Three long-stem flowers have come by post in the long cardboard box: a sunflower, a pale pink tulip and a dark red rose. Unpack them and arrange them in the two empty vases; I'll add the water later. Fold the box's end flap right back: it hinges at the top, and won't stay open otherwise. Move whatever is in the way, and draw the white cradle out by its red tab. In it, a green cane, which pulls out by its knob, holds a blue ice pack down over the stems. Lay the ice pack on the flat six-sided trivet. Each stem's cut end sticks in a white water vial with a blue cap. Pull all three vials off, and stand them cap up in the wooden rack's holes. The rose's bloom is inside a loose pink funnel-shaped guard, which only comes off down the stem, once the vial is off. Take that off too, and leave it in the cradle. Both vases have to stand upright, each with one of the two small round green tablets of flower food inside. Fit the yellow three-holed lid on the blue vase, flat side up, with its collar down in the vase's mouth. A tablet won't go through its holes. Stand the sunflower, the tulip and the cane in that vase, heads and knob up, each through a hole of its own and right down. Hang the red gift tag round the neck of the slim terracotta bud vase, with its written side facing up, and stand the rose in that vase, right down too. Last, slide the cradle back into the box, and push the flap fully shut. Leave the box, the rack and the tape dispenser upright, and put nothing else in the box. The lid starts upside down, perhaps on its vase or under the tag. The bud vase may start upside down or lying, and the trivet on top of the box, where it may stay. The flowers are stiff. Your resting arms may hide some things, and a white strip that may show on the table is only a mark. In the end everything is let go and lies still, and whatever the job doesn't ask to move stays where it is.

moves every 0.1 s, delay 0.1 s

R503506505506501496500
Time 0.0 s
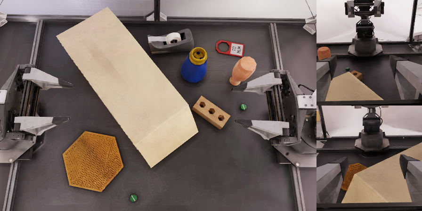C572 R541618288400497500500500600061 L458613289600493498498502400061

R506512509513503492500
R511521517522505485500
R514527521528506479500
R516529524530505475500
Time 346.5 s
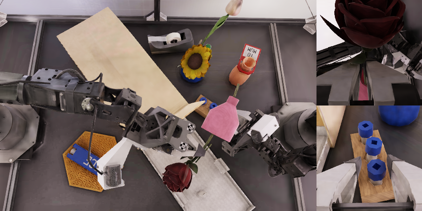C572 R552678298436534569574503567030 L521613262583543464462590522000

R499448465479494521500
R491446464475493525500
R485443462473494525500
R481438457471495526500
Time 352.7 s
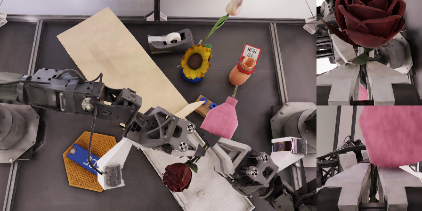C572 R523615270426483565485598509000 L521613262583543464462590522000

R499498497
R499498497
R499498497
R499499497
R499499497
R499498497
R499499497
R499498497
R499498497
R499499497
R499499497
R499499497
R499498497
R499499497
R500499498
R500499498
R500499498
R499499497
R500499498
R500499498
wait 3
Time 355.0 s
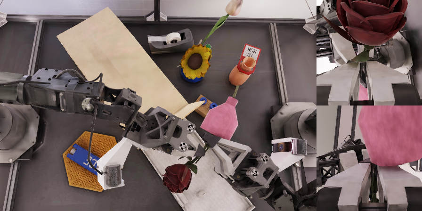C572 R523615269426483565485598509000 L521613262583543464462590522000

hold
hold
hold
hold
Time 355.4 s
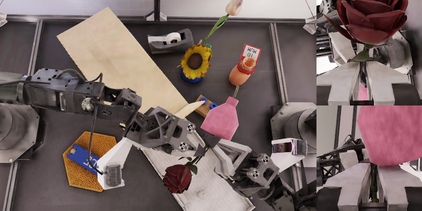C572 R523615269426483565485598508000 L521613262583543464462590522000

L500500501500500500532
L500500500500500500532
L500500500500500500523
L499499500500500500505
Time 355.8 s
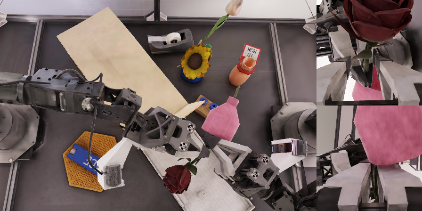C572 R523615269426483565485598508000 L521613262583543464462590522032

hold
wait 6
R506508491500495497500 L489494504
R512516482500490495500 L478488509
R522527470500482492500 L461483517495495502500
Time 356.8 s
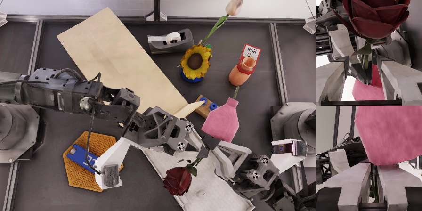C572 R524617266422485561487599507000 L518612262582544464462590522032

R528534464499478490500 L450483521491489504500
R531538461499476489500 L447490520485481508500
R532539461500476488500 L449498518480476511500
R532540462500476488500 L451504514479475513500
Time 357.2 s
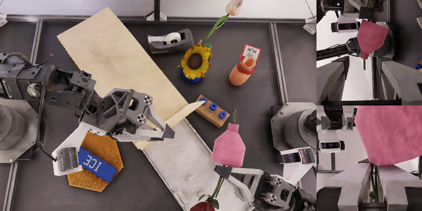C572 R532628253409495540496600503000 L503607269585545471453588499032

R531540462500476488500 L452506512479475513500
R531540463500476488500 L453507512480475514500
R532540462500476489500 L453508513480474514500
R532540462500476489500 L453508514480474514500
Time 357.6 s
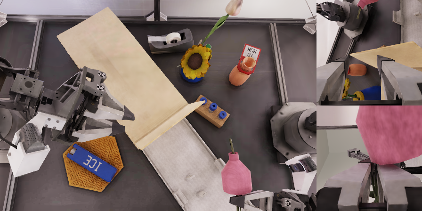C572 R543641237401508511509600501000 L486606275584552485447572455032

R532541462501475489500 L453509514480474515500
R530543465501476489500 L454509513479474515500
R529544467501478489500 L454509513479474515500
R521546479500484492500 L454510513479474516500
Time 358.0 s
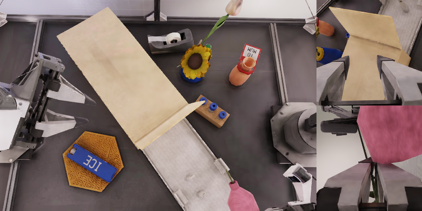C572 R554656221405522479522597503000 L467607282576565497462540417032

R514547489499490494500 L454509513478474516500
R506545499496495494500 L458508513480476515500
R502542504494498494500 L462505513481477513500
R499530510490499492500 L473502510486483509500
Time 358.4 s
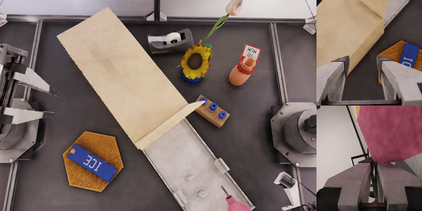C572 R558671216409527467530595496000 L450609287564577499487510401032

R496519513487500491500 L482501507490488507500
R495511515486501490500 L493501504495494504500
R496507514487501490500 L500500502499498502500
R497505514488500491500 L503500501
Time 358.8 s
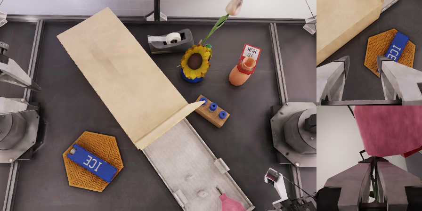C572 R557675217412530462539590480000 L445610289559580499498500400032

R498502512489500493500 L504500501
R498502511494501496500 L505500501
R499501509 L505500501
R500501508 L505500501
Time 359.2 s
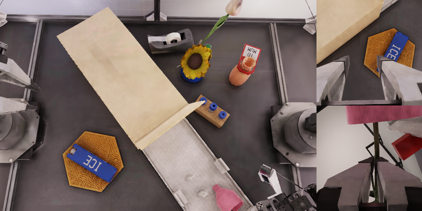C572 R556675218415531458546584469000 L445610289559580499498500400032

R500501509 L505501501
R500501509 L505501501
R500501509 L505500501
R500501509 L505501501
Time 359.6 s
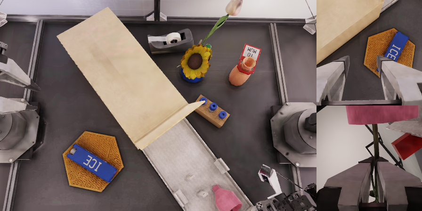C572 R556675218415531458546584469000 L445610289559580499498500400032

R500501509 L505500501
R500501509 L505501501
R499501507 L505500501
R499501506 L505500501
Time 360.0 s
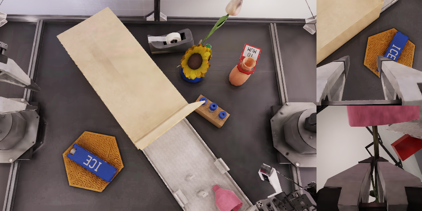C572 R556675219415531458546584470000 L445610289559580499498500400032

R500501506 L505501501
R500501506 L505501501
R500500505 L505501501
R500500505 L505501501
R500500505 L505501501
R500501505 L505501501
R500501505 L505501501
R500500505 L505501501
R500500505 L505500501
R500501505 L505501501
R500501505 L505501501
R503495499 L505501501
R507489493 L505500501
R510485487499500499500 L505501501
R511483483 L505501501
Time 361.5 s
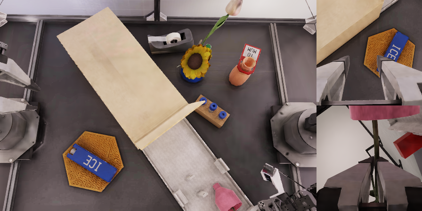C572 R557674218415532459546583470000 L445610289559580499498500400032

R510482483 L505500501
R510482482498500499500 L505500501
R510482482 L505500501
R511482482498500499500 L505500501
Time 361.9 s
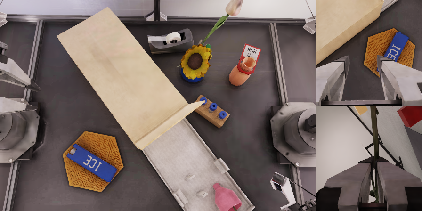C572 R561667211415533458547582468000 L445610289559580499498500400032

R510481483 L505501501
R511481482497500499500 L505501501
R511481481497500499500 L504501501
R511481481497500499500 L503501501
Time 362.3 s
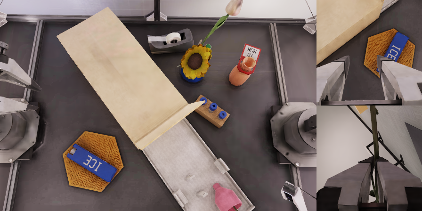C572 R564662206415533458548581467000 L445609289559581499498500400032

R510482482 L503501501
R510483483 L503501501
R506488489 L503501501
R503492494 L503501501
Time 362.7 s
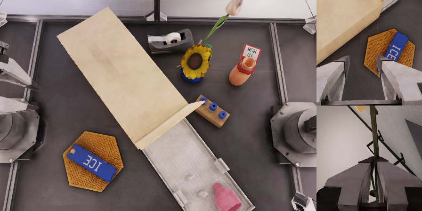C572 R567658201416533458549580466000 L445609289559581499498500400032

R501495497 L503501501
R500495497 L503501501
R501495498 L502500501
R501495498 L502501501
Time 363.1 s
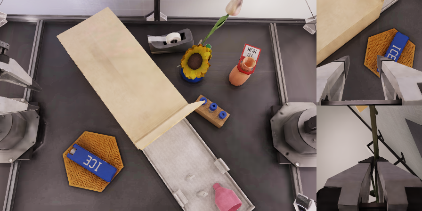C572 R567657200416533458549580466000 L446610289559581499498500400032

R501495498 L502501501
R501495497 L502501501
R501495497 L502501501
R501496498
R501496498
R501496498
R501496498
R501496498
R500496498
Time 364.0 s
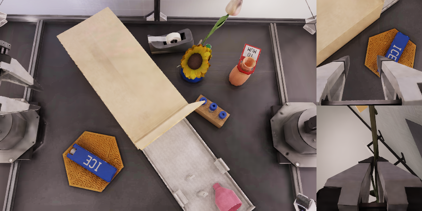C572 R567657200416533458549580466000 L446610289559581499498500400032

R500497498
R500498499
R500498499
R500498499
R505489491499500500500
R511478483
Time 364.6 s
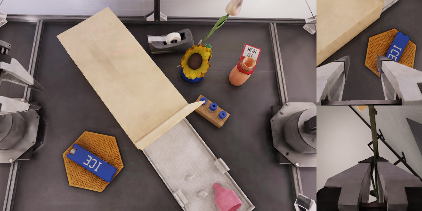C572 R568656200416533457548580465000 L446610289559581499498500400032

R504466503493495493500
R494459526487491486500
R480460550482492485500
R474466562481494487500
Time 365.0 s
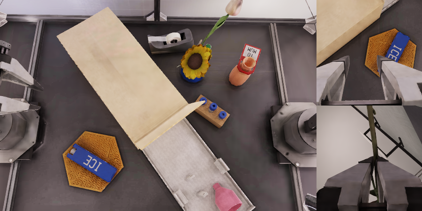C572 R569642202423534447558571461000 L446610289559581499498500400032

R475470565483497492500
R476471565484499496500
R477472565488503501500
R477474565491506503500
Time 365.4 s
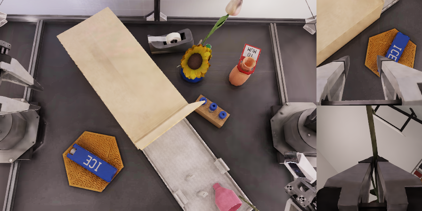C572 R559625228425523437563556446000 L446610289559581499498500400032

R483479557494508504500
R490491543499508501500
R492494547503509501500
R494497545505510501500
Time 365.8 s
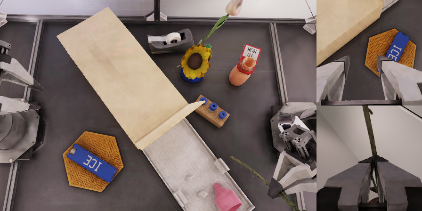C572 R555617245419513443553556437000 L446610289559581499498500400032

R492497547504513500500
R496496539503510499500
R497495537502509500500
R498494539502512500500
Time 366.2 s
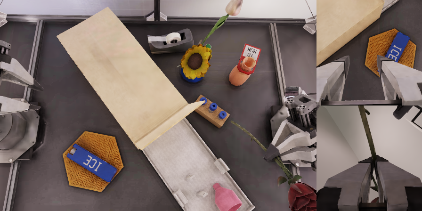C572 R554615263411515458541563434000 L446610289559581499498500400032

R499494539501514499500
R501496538502514498500
R501497539502514498500
R502498541501515496500
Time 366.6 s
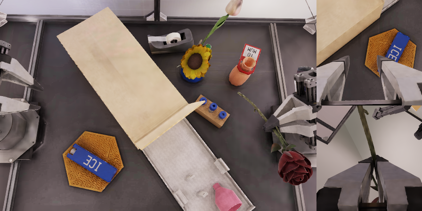C572 R555614275405517473531566432000 L446610289559581499498500400032

R504498540499514495500
R505498540498514494500
R505499540498514494500
R507500553490512490500
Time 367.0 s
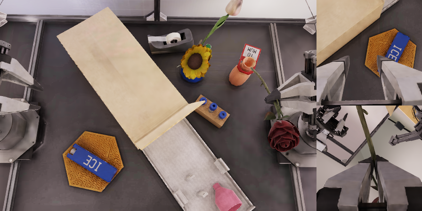C572 R557614290403524495520567428000 L446610289559581499498500400032

R511501566481510487500
R513501571472502487500
R513500565467492491500
R511499556466484496500
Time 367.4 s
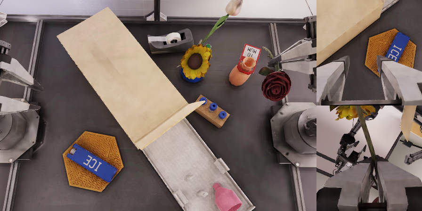C572 R562615312408538491526542413000 L446610289559581499498500400032

R511499554467481499500
R509503545467481501500
R508507537466483502500
R506515524475489502500
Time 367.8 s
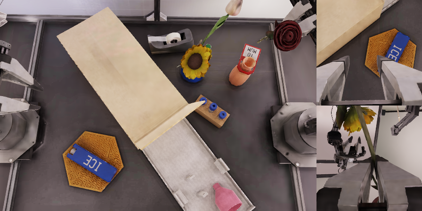C572 R566617328415530457547507412000 L446610289559581499498500400032

R504521515483493502500
R502514507491497502500
R500504503495499502500
R500499501497500502500
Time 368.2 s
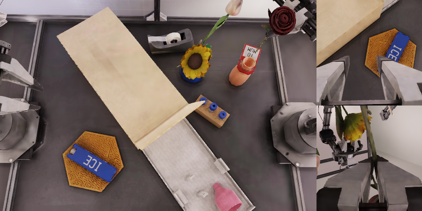C572 R567622332417524449552497414000 L446610289559581499498500400032

R500498500497500502500
R500498501497500502500
R500498500497500502500
R500498500497500502500
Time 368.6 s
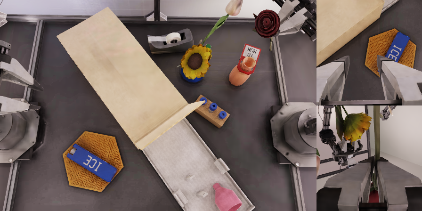C572 R567622332417524449552496415000 L446610289559581499498500400032

R500498500497500502500
R500498500497500502500
R500498500497500502500
R500498500497500502500
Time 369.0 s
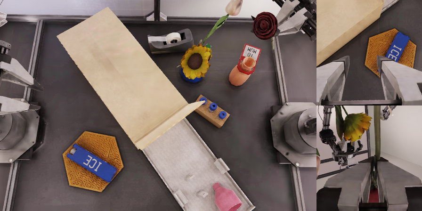C572 R567622332417524449552496415000 L446610289559581499498500400032

R500498500497500503500
R500498501498500502500
R500498500
hold
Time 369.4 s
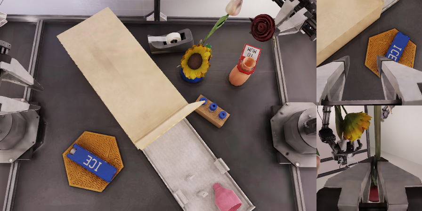C572 R567622332417523449552496415000 L446610289559581499498500400032

hold
R500498500
R500498500
hold
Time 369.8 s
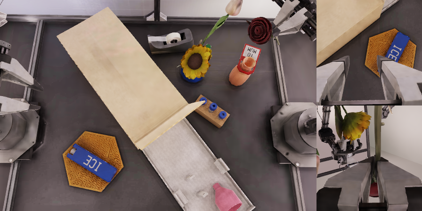C572 R567622332417522448552496415000 L446610289559581499498500400032

hold
hold
hold
hold
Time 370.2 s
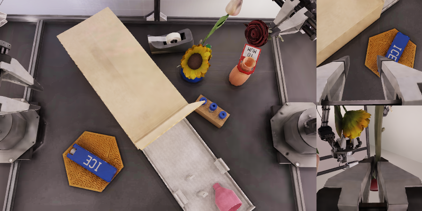C572 R567622332417521448552496415000 L446610289559581499498500400032

hold
hold
hold
hold
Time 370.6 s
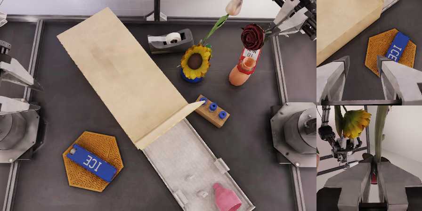C572 R567622332417521448552496415000 L446610289559581499498500400032

hold
hold
hold
hold
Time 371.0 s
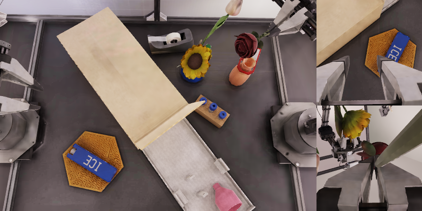C572 R567622332417521448552496415000 L446610289559581499498500400032

hold
hold
hold
hold
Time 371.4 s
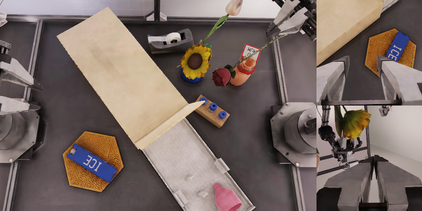C572 R567622332417521448552496415000 L446610289559581499498500400032

hold
hold
hold
hold
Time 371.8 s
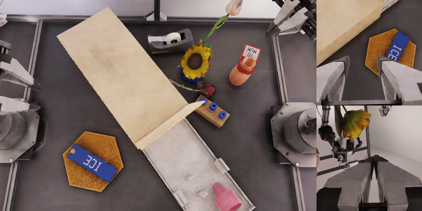C572 R567622332417521448552496415000 L446610289559581499498500400032

hold
hold
hold
hold
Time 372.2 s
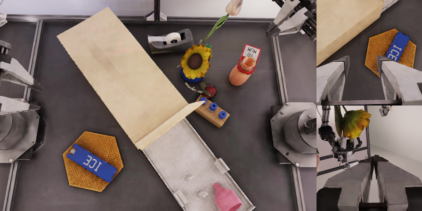C572 R567622332417521448552496415000 L446610289559581499498500400032

hold
R498500499506500503532
R497500499513500505532
R494498496523501510523
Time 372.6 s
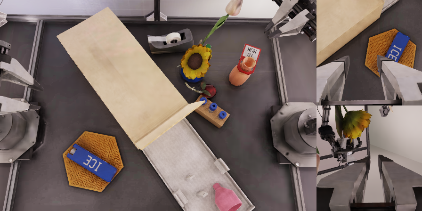C572 R567622332417522449552500415018 L446610289559581499498500400032

R492496495530501513505
R491495493534501515500
R490494493536500516500
R489495492537499516500
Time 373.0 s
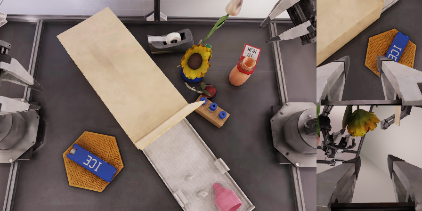C572 R565622331412526459548538421032 L446610289559581499498500400032

R489495492537499515500
R489495492538499514500
R489495493538499513500
R488495493538498512500
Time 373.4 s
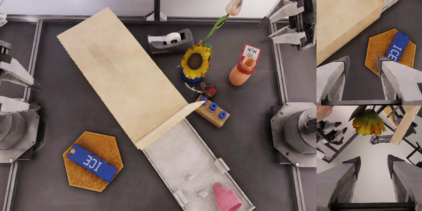C572 R561621329408527471539577449032 L446610289559581499498500400032

R488495493538498512500
R489496493539497511500
R489497493539497511500
R488502493539496510500
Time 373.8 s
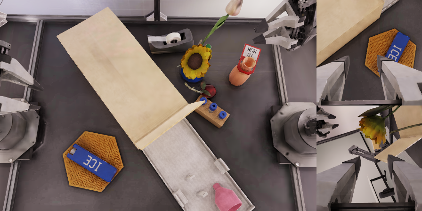C572 R557620327405526483527596499032 L446610289559581499498500400032

R487505492539496509500
R487512491539495508500
R486516491539495507500
R486523491538494506500
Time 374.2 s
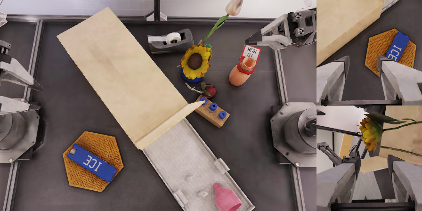C572 R553624325403524490517586547032 L446610289559581499498500400032

R485528491538494504500
R485535490537492502500
R485539490537491500500
R485545489536489497500
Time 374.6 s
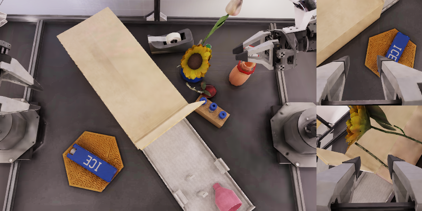C572 R549633323404525494510558581032 L446610289559581499498500400032

R485549488535488495500
R485550488534486493500
R485549489533484492500
R487544489529484492500
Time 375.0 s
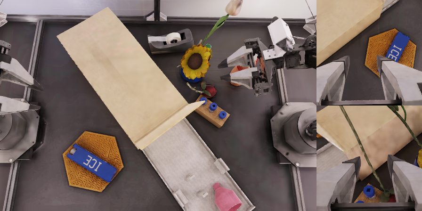C572 R543650319407536493498514599032 L446610289559581499498500400032

R489540490526484492500
R492530492519488494500
R494521494513492496500
R497511496506496498500
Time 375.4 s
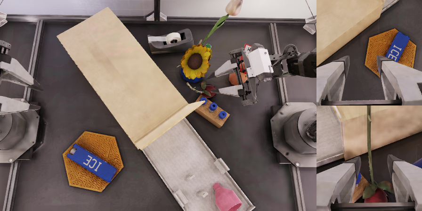C572 R539662317412547490480483597032 L446610289559581499498500400032

R498506497502498499500
R499503497
R500502497
R500502497
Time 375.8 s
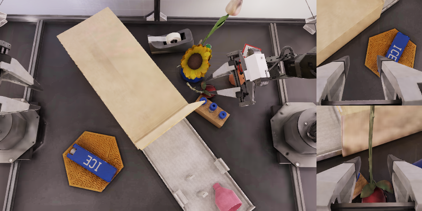C572 R539663317413548491480482596032 L446610289559581499498500400032

R499502497
R499502497
R499501497
R499501497
R499501497
R500502496
R499501497
R500501497
R500501498
R500501498
R500501498
R500501498
R500501498
R500501498
R500501498
R500501498
R500501498
R491506497
R481510497
R477510497
R475507500
